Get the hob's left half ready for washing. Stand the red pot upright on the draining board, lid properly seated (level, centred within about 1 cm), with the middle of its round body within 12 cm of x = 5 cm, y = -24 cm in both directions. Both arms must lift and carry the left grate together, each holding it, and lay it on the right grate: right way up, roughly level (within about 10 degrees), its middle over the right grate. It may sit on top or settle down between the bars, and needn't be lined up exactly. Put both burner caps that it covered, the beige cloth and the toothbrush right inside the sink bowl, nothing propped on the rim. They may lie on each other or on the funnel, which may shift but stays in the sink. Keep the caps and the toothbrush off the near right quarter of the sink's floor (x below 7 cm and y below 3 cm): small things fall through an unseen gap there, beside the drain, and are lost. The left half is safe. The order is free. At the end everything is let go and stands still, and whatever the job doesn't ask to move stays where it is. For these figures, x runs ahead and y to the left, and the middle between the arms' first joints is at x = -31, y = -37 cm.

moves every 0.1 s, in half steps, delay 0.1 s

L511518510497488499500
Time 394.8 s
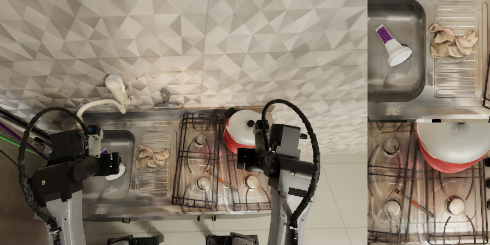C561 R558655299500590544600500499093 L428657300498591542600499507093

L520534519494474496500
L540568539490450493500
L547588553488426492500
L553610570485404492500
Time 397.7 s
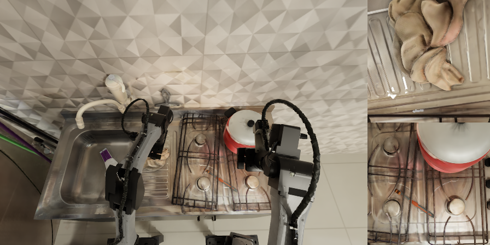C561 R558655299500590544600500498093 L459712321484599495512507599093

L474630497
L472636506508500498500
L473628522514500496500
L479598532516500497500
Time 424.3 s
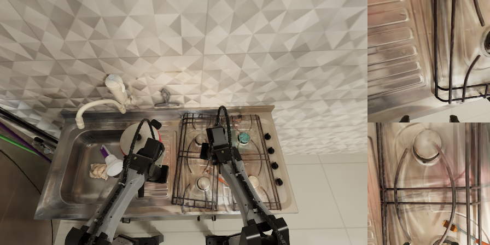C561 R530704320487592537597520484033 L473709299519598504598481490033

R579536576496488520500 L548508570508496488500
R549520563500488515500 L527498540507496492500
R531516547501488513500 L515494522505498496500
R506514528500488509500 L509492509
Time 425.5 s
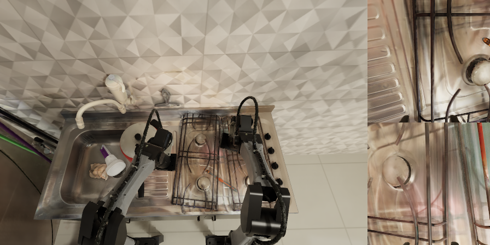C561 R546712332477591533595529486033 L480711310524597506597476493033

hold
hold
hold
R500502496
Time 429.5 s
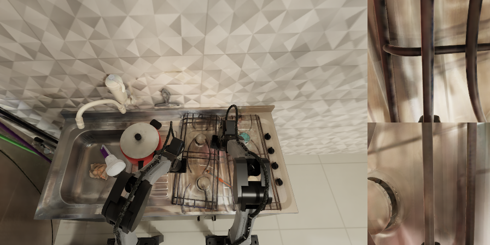C561 R539738342477591534595529486005 L490739314524597507597477492006

R497354526514500502495 L514368516509500491495
R510336531519498502495 L529352520513498490495
R524334533521498502495 L542352520515498491495
R561374522518494501495 L585388507513494490495
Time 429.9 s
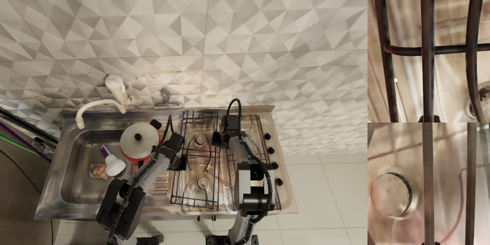C561 R540726342477592532594529485005 L490727314523597506597477493006

R592412513514490502495 L623420494508492490495
R626442506512488501495 L662444482506488489495
R646454505513484499495 L682458479505486487495
R651460512515482500495 L694466481504484485495
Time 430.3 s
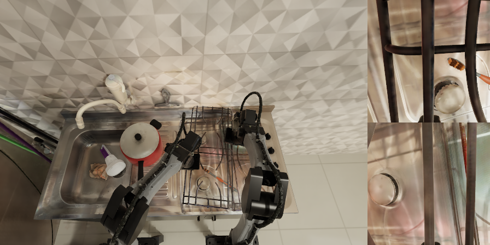C561 R556717340476592532595529486005 L506717312523597510597478494006

R644468515514476502495 L691470480503480488495
R636474514514476502495 L686472478501478488495
R630476510513474505495 L682470475501478488495
R610482509513476505495 L659476477501480488495
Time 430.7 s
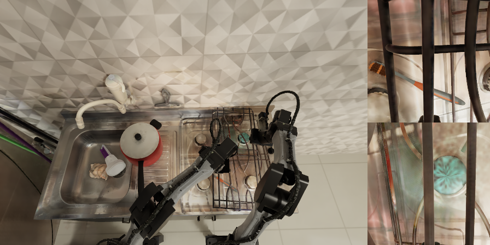C561 R583715339476592530596528491005 L535717309523596512597477499006

R590490509513478505495 L638482478501480488495
R547520511512482508495 L593510486499484489495
R518544516512484508495 L560534492500486491495
R497552521513486509495 L536544501502490490495
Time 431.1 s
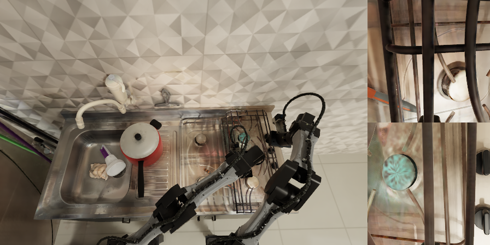C561 R600719337475593529596527496005 L554720304523596513597476504006

R494552525515490508495 L530546508503492488495
R492546521514492507495 L524548509502494490495
R493542519511494506495 L519546507501496493495
R493530514510494507495 L513536505500496496495
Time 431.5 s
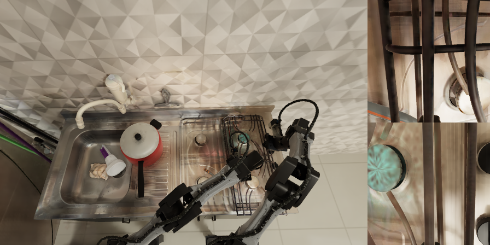C561 R600730337473593526596528498005 L554730303522597512597477507006

R494518511509494505495 L510530502499496498495
R496508511507494506495 L507518501
R493508508507496506495 L506516499
R492508506505496506495 L505514497
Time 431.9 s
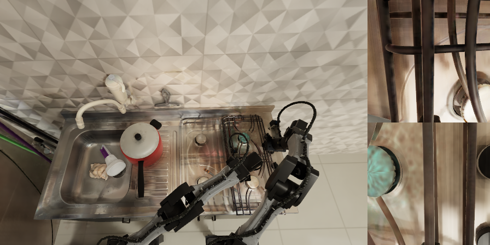C561 R600732338473592528596528499005 L555733304522597512597477507006

R494508505505496506495 L505512497
R491508504505496506517 L505512497497496497517
R491508504503496507517 L505512497497496497517
R492508502503496507513 L504510498497498499513
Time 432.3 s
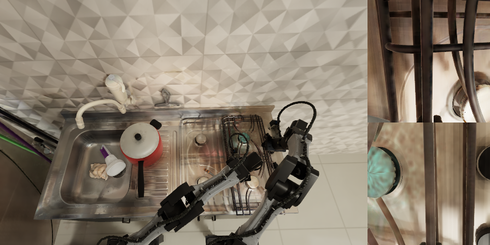C561 R600732338473592528596529499014 L555733303522597512597477508015

R496506502503494503500 L501510497
L499508498
L499508498
L499508498
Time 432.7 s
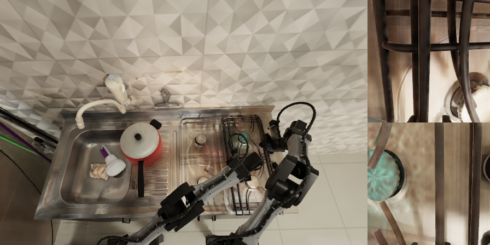C561 R599733338471591529595531500021 L555733303523597512597476509021

L499508498
L499508498
L499508498
L499508498
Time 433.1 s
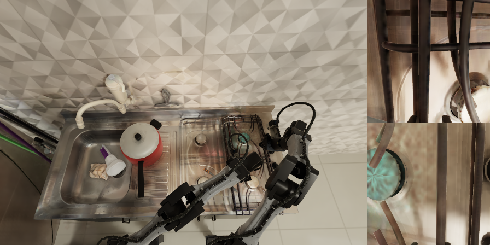C561 R599733339471591530595530502021 L555733303523597512597476509021

L499508498
L499506498
L499506498
L499506498
L499506498
L499506498
L499506498
L499506498
R498476496 L497482497
R498452492 L494456496
R504408476499510494500 L481428493496490502526
R508366461500518487500 L470400492495478503526
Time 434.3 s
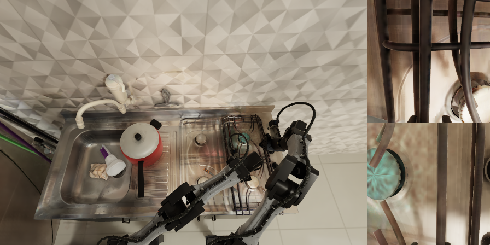C561 R599733338470591529595531502021 L555733303522597511597477509027

R520340442504534470500 L452396496490452507514
R529332429507546457500 L436394501485428509500
R542360430506550451500 L421402501482408513500
R555392442506552451500 L408414501479398516500
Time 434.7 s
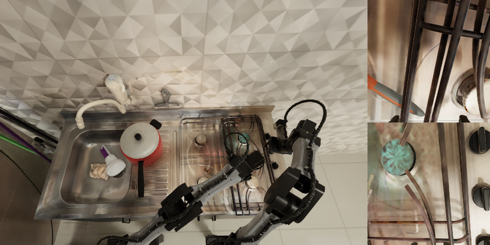C561 R599713328483593532597521489021 L550728299515599506594484530047

R554428460505544458500 L401428506480398518500
R549448468504536465500 L402436508481404520500
R541458483505526473500 L422440508485424516500
R532462494505518478500 L439448502490440511500
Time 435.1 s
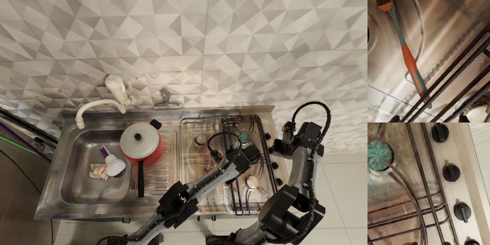C561 R602704321503594533596507473021 L539723298505600499573496569047

R526462499507512481500 L456460496493462510500
R522462501508510483500 L467466495494476507500
R522462501508508485500 L475466498497486503500
R520462500508508485500 L478466501499490503500
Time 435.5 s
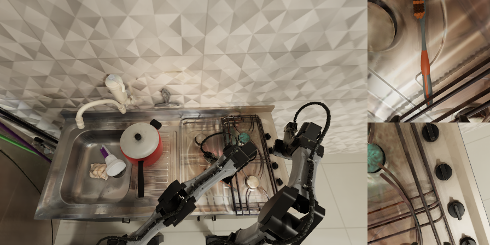C561 R604704320506594532595504469021 L535721296502600497560502580047

R516466501508506488500 L478468501501492502500
R510478502505504491500 L478468501501492502500
R507494501 L482468504501494502500
R504504500 L486470504
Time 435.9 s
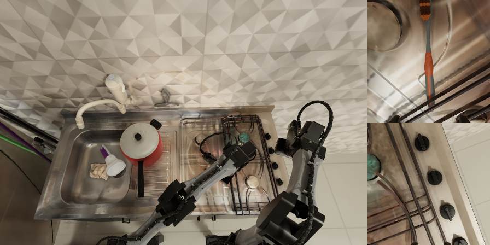C561 R606699320513592536594500466021 L534720296500600495557504582047

R500504500 L493470503
R498504501 L498476501
R498504501 L501482502
R500504500 L501488502
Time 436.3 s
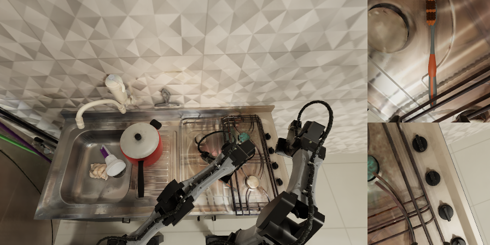C561 R606699320514592536594499466021 L532718296500600495556504583047

R500504500 L501496502
R498504501
R498504501
R498504501
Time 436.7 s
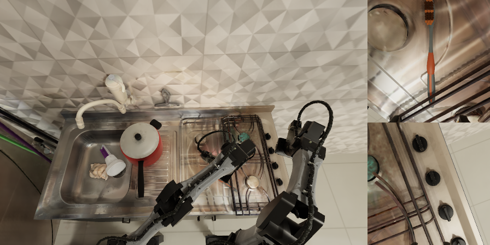C561 R606699320514592536594499466021 L532716296500600496556503583047

R500504500
R498504501
R498504501 L502504499
R498504501 L502502499
R500504500
hold
L504526500
L504548500
L505590502499498498500
L511614506503496497500
L518618509504496494500
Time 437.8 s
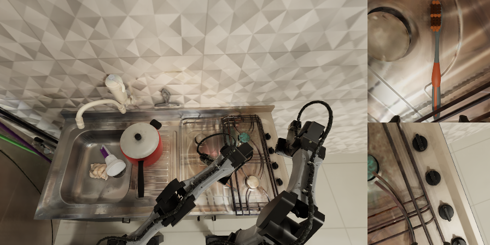C561 R606699320514593535594499466021 L530725295498600494556506583047

L525614515507496490500
L525598515506496493500
L515592508
L509570505
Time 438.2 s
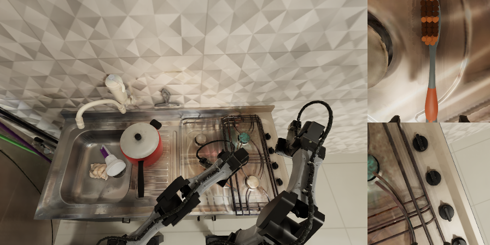C561 R606699320513593535594499466021 L532738296501600497555502584047

L503550501
L501536497
L497534495
L495534494495498504500
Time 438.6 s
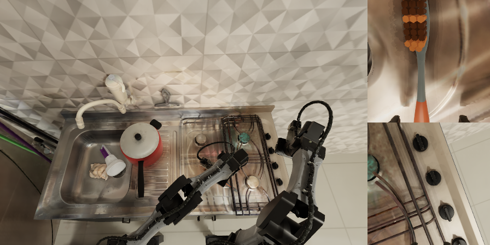C561 R606699320513593535594499466021 L534742297503600498555499584047

L492534493495498504500
L494532492495500504500
L495524494
L498512496497500503460
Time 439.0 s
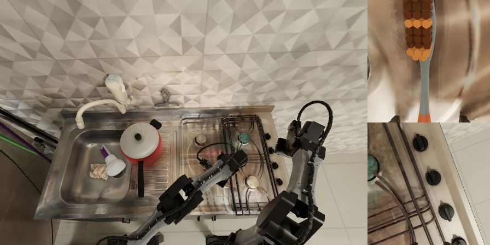C561 R606699320513593535594499466021 L533744297502600498554501584047

L498512496497500503460
L499512498498500501473
L500512500500500500488
L500512500500500500489
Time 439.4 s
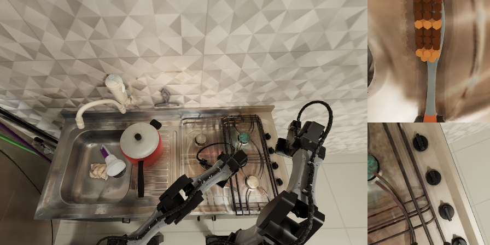C561 R606699320513593535594499466021 L533744297501600497554502584012

L502512499500500500489
L500512500
L500512500
L500512500
L499512498
L500512500
L500510500
L498512501
L500512500
L500512500
L500512500
L500510500
L500512500
L500510500
L500512500
L500512500
L486504509
L473496517
L456498529
L438498542
L426486550
L500500500500500500490
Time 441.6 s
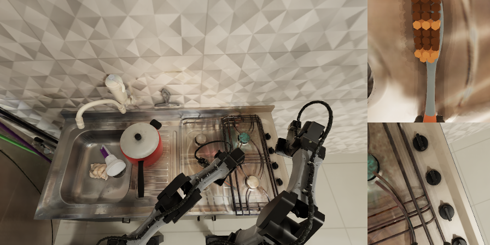C561 R606699320513593535594499466021 L531744299503600497554501584012

L500500500
L508500494
L504500498
L504498498
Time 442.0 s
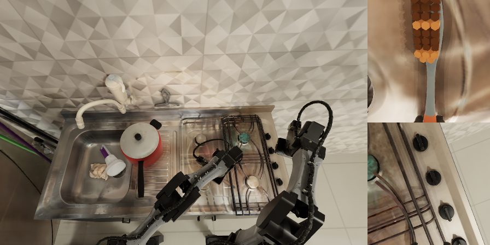C561 R606699320513593535594499466021 L529744300503600497554501584012

L504500498
L504494498502500504490
L502490499504500509490
L493488503506500513490
L481484507508500516490
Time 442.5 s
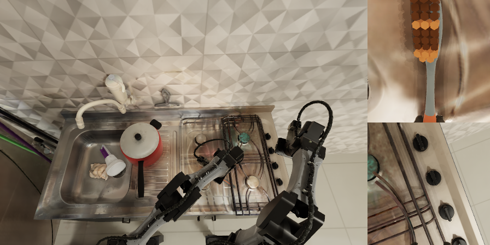C561 R606699320513593535594499466021 L530744300502600498554501584012

L458480519508498518490
L441478530508498518490
L434456533508498518490
L422434541508498518490
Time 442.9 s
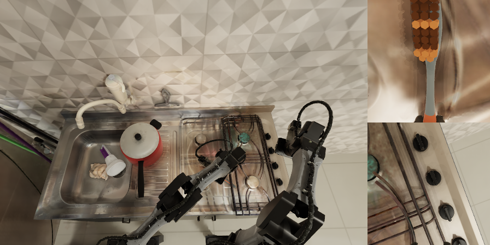C561 R606699320513593535594499466021 L530744301499600500554501584012

L398398532508504516490
L390364516507510510490
L370342490509520505490
L358338473509526500490
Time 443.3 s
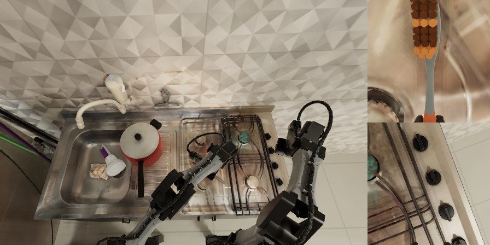C561 R606699320513593535594499466021 L516737304490600500554505584012

L346354463508532498490
L344372464507534497490
L341390466508536498490
L341398466508538498490
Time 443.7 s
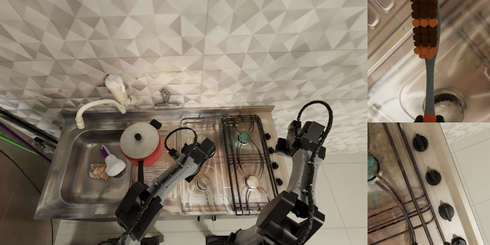C561 R606699320513593535594499466021 L492718299491600502563504578012

L335410468506540499490
L331420468507540501490
L325436469505542502490
L324448467503544503490
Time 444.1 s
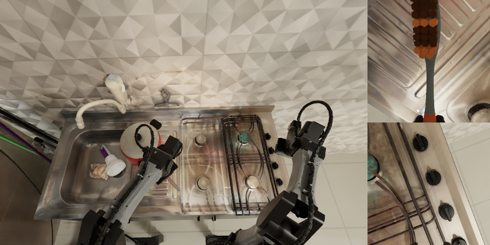C561 R606699320513593535594499466021 L465706296492600506572501570012

L327464474503548501490
L332476479502550499490
L338492487504554498490
L344500495506556499490
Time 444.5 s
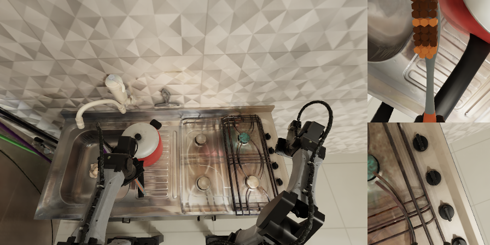C561 R606699320513593535594499466021 L434703294492600505579503562012

L349516508510558498490
L351530525511558499490
L354546541513558500490
L354548557519556502490
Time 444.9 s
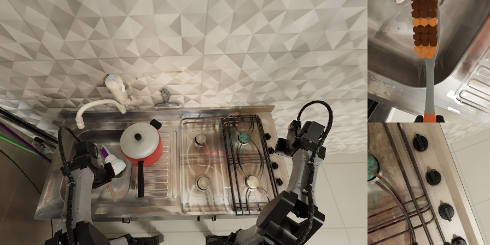C561 R606699320513593535594499466021 L407711292496600501588503548012

L354550570524554504490
L355554576525550506490
L357560577525546506490
L358564575523544507490
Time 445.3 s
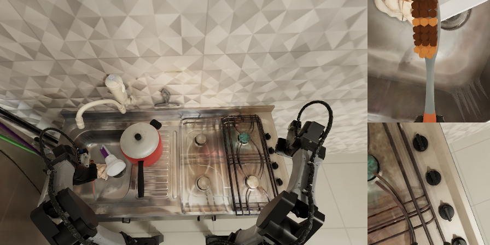C561 R606699320513593535594499466021 L385727299500600502595500530012

L365572571523540507490
L373582568521536508490
L402600559521530508490
L423614553519522507490
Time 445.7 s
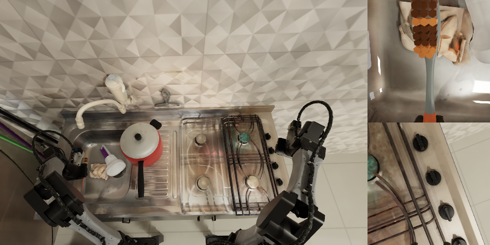C561 R606699320513593535594499466021 L366746308500600505599499515012

L448606544518516505490
L458594542519510507490
L462556537519506509490
L464526537519504509490
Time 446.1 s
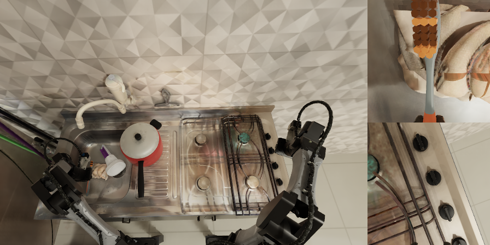C561 R606699320513593535594499466021 L362770310503600505600497508012

L466494536519502509490
L475486527516504506490
L481478522512502503519
L482478519512502503519
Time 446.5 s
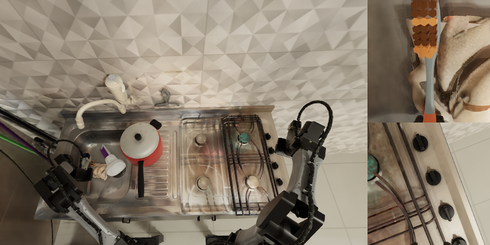C561 R606699320513593535594499466021 L360774312499600508600500508013

L484478518512502501515
L486478517512502501500
L488478517512502501500
L487478515510502502500
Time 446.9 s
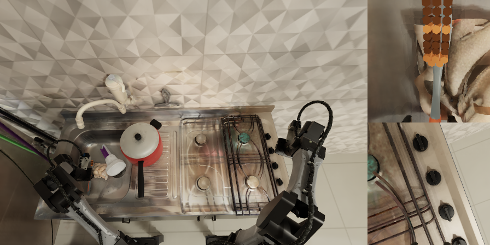C561 R606699320513593535594499466021 L359774312500600510600500507029

L489480514507502501500
L492480510
L493482508
L498488501
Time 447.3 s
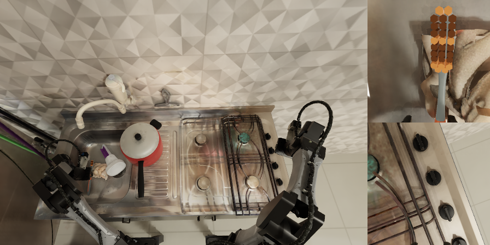C561 R606699320513593535594499466021 L358773314500599513600499506029

L498488501
L498490501
L499492498
L501496497
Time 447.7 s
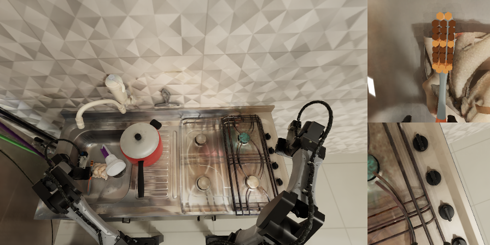C561 R606699320513593535594499466021 L358771315499599514600500506029

hold
L502502495
L503504497
L503504497
L501504497
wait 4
L505478496
L508452494
L519400489
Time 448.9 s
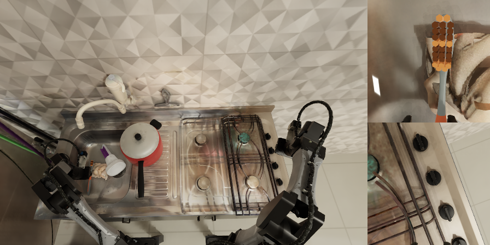C561 R606699320513593535594499466021 L358770314499599514600500506029

L524358489
L544336486499502503500
L564334481
L598356470493506499500
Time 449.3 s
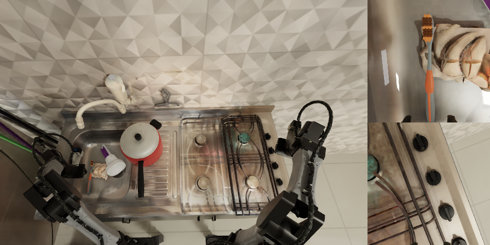C561 R606699320513593535594499466021 L360747312497599516600502506029

L625376464487508495500
L641394461484508494500
L644400460485508496500
L650410457486506498500
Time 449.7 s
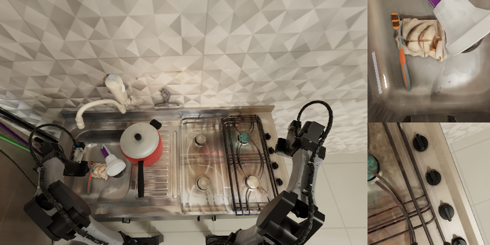C561 R606699320513593535594499466021 L379724308498599514600502500029

L653416460486506498500
L660434465486506498540
L666448469484504499540
L670468472484502499537
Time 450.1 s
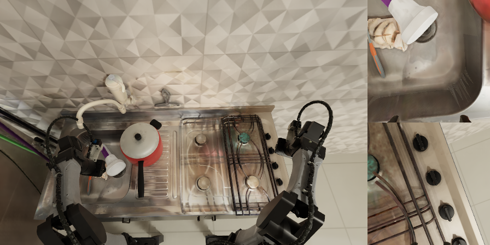C561 R606699320513593535594499466021 L404708305498599513600503492058

L670480476484500499518
L668494482485496500509
L666502487486494502500
L665508490486494504500
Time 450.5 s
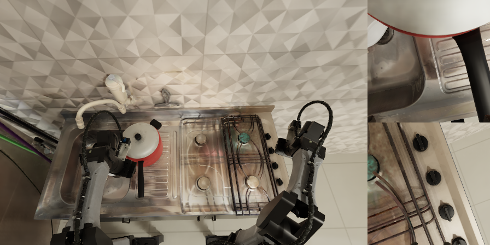C561 R606699320513593535594499466021 L435703304500600508598501482085

L662510493489492505500
L659514497491490504500
L660518503492490506500
L662524502494492505500
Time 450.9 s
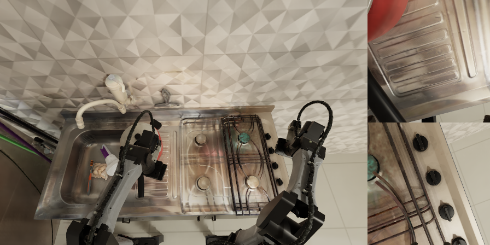C561 R606699320513593535594499466021 L465704302501600503597500476085

L664530501494492507500
L662538493494494507500
L661544491494494507500
L642546487496494506500
